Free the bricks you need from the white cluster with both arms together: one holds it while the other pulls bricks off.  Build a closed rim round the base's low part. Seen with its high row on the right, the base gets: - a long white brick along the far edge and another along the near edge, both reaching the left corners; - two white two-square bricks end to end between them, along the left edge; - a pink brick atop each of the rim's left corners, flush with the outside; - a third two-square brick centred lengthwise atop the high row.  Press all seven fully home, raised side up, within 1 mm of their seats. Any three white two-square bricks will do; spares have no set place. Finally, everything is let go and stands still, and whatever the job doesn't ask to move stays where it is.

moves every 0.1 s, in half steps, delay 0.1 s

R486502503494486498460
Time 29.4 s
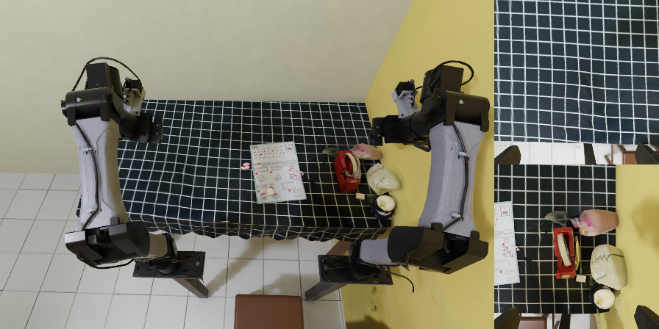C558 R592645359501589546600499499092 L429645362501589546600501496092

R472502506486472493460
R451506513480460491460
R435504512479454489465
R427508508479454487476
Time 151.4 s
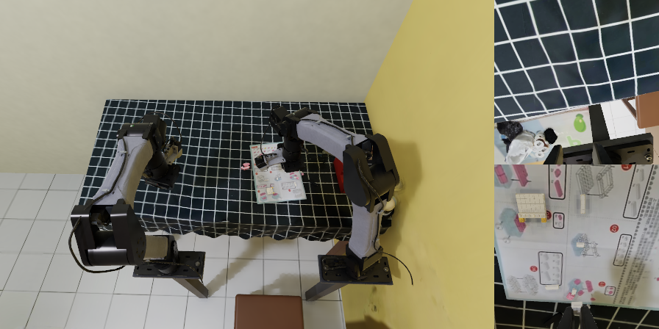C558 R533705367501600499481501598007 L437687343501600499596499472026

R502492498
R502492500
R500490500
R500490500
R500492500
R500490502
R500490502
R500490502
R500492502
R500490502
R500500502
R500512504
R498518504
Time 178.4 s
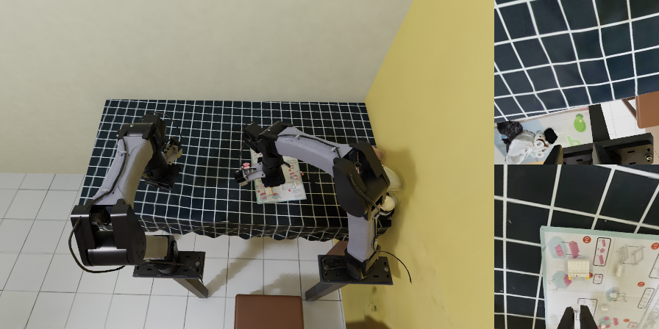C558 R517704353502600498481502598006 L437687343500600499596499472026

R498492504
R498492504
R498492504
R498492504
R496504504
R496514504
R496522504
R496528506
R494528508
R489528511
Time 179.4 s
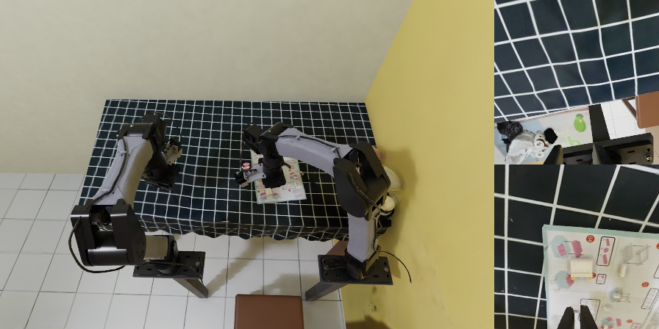C558 R517705353502600497481503598006 L437687343500600499596499472026

R489532511
R491532510
R491532510
R491532510
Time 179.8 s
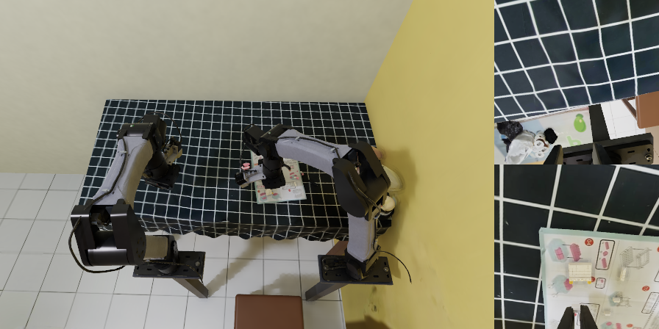C558 R517706353501600498481502598006 L437687343500600499596499472026

R491530510
R493528510
R494526508
R494526508
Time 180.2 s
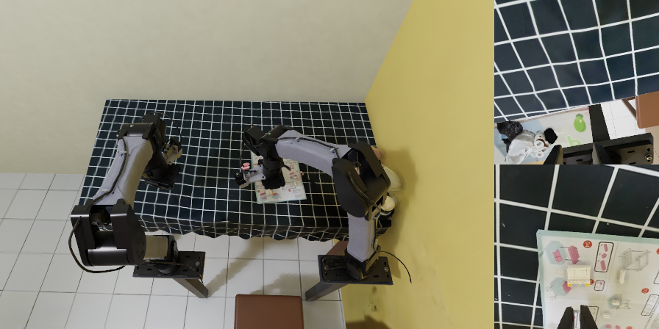C558 R517707353501600499481501598006 L437687343500600499596499472026

R494526508
R494526508
R494526508
R496526506
R498522502
R500514502
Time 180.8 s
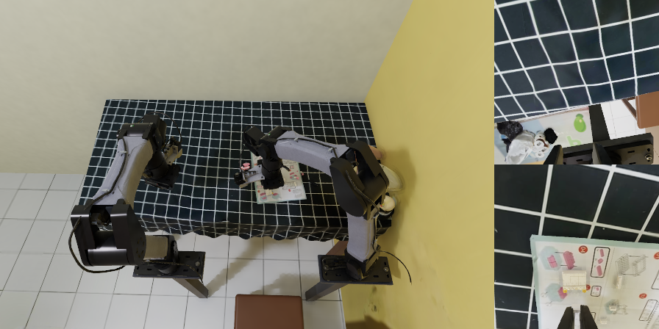C558 R516709354500600500481500598006 L437687343500600499596499472026

R500508502
R500506502
R500506500
R500506500
R500506500
R500506500
R500506500
R500506500
R500504500
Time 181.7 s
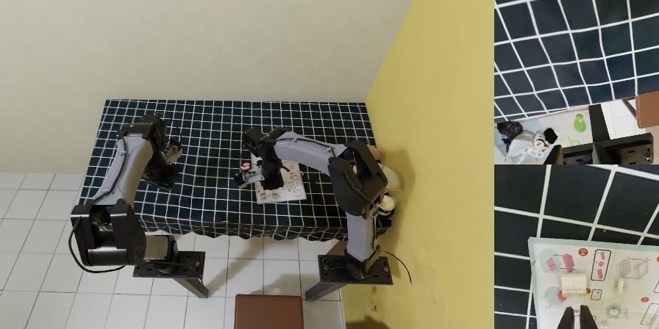C558 R516709354500600499481501598006 L437687343500600499596499472026

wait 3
R500506500
R500514500
R500518500
R500520500
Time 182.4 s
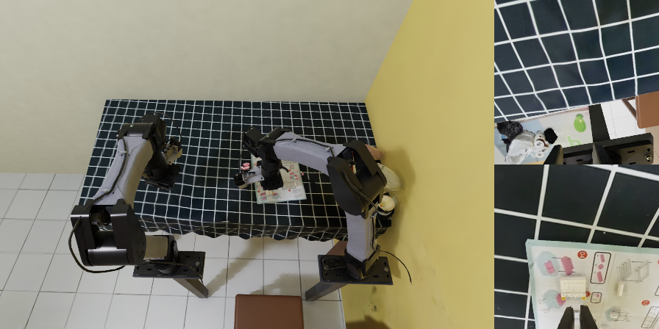C558 R516711354500600499481501598006 L437687343500600499596499472026

R500518502
R498516502
R500514500
R500512500
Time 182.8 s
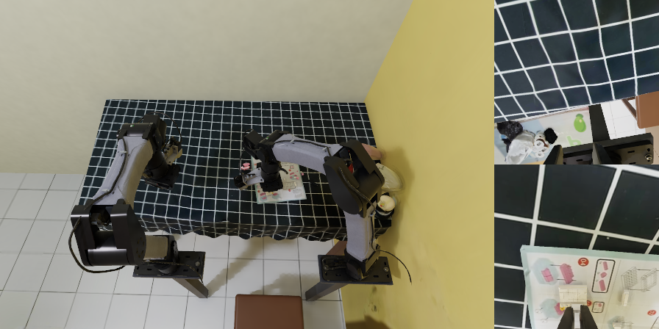C558 R516713354501600499481501598006 L437687343500600499596499472026

R500510500
R500510500
R500508500
R502504500
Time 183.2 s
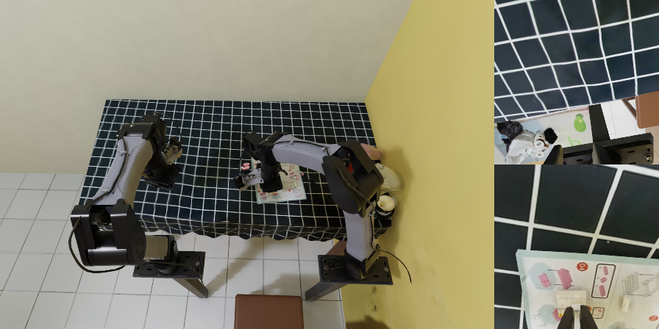C558 R516715355500600499481501598006 L437687343500600499596499472026

R500502500
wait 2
R502504498
R502506500
R502506500
R502506500
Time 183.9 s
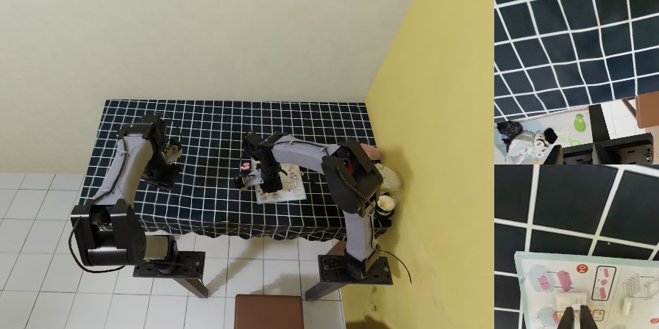C558 R516715355500600499481501598006 L437687343500600499596499472026

R502506498
R502506498
R502508498
R502508500
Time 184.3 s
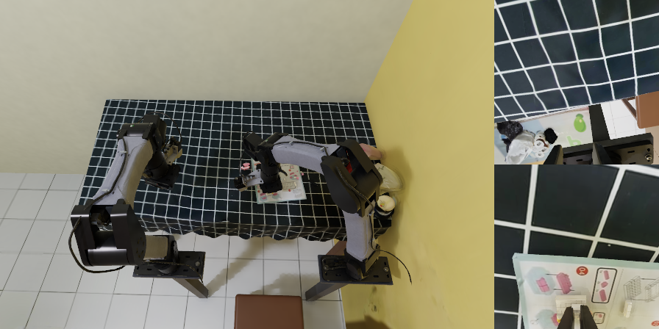C558 R516716355500600499481501598006 L437687343500600499596499472026

R502506498
R502504498
hold
hold
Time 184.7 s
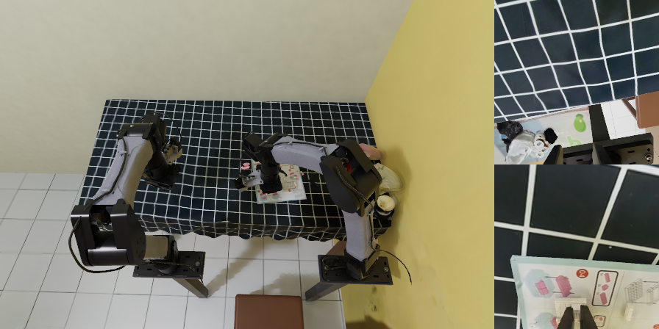C558 R516717355500600499481501598006 L437687343500600499596499472025

hold
R502502498
R502504498498498498500
R504506496
R504508496
R504508496
R504506496
R504506496
R504508496
R504508496
R504506496
R504508496
R504508496
R504506496
R498496502500500502500
R494484508504498504500
R494484508504498504510
R494484508502498504510
R494484508504498504506
R494484508
